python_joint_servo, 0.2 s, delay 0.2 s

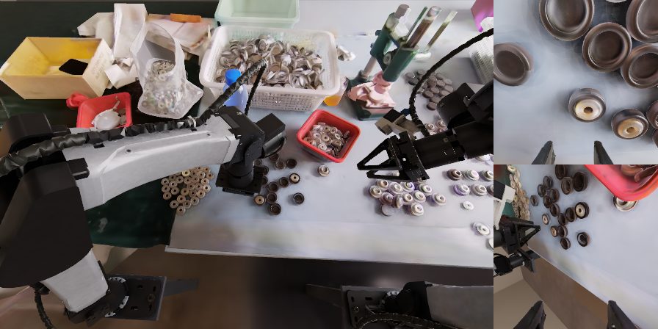R joints -11 94 71 -79 -44 -15, 264 -242 151, -1 71 -71, 0 -71 -71, 52. L joints -48 116 86 -63 0 -40, 247 36 43, -3 2 -100, -14 -99 -2, 32. Camera 55 2 550, 47 4 -88, 4 -100 -2
right.servo_j([-0.189, 1.632, 1.247, -1.385, -0.761, -0.270])
right.gripper.move(0.052)
left.servo_j([-0.838, 2.023, 1.508, -1.092, 0.002, -0.701])
left.gripper.move(0.032)

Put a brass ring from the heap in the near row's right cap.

left.servo_j([-0.676, 1.884, 1.360, -1.059, -0.003, -0.726])
